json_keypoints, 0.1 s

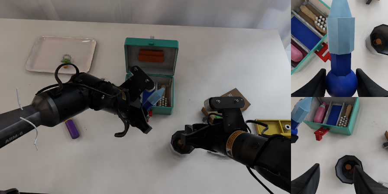R 207 -113 193, 52 36 -77, 22 -93 -29, 45. L 266 33 153, 23 -40 -89, -77 -63 8, 37. Camera 6 10 693, 50 2 -87, 5 -100 1
{"right": {"points": [145.0, -157.0, 286.3, 200.0, -83.2, 202.9, 214.1, -143.5, 183.9]}, "left": {"points": [238.1, 80.9, 260.0, 243.5, 15.2, 155.6, 287.9, 51.3, 151.0]}}

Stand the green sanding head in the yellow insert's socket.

{"right": {"points": [166.2, -165.5, 274.0, 222.8, -102.5, 183.0, 223.3, -164.9, 163.6]}, "left": {"points": [266.7, 71.1, 251.8, 282.3, 21.0, 143.4, 295.1, 36.0, 140.2]}}
